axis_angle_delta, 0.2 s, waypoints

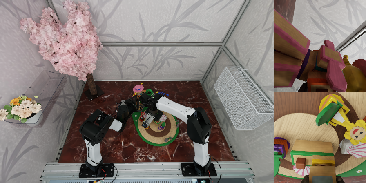R 309 -60 84, 18 -15 -97, 64 76 0, 31. L 424 64 152, 88 -47 1, 21 40 89, 31. Camera -128 68 882, 64 -1 -77, -1 -100 0

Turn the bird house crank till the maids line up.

right position: -4.8 -0.3 -1.4; rotation: -0.34 0.94 -0.02 6.6; gripper: 0.0
left position: 0.0 0.0 0.0; rotation: 0.66 -0.75 0.06 0.1; gripper: 0.0
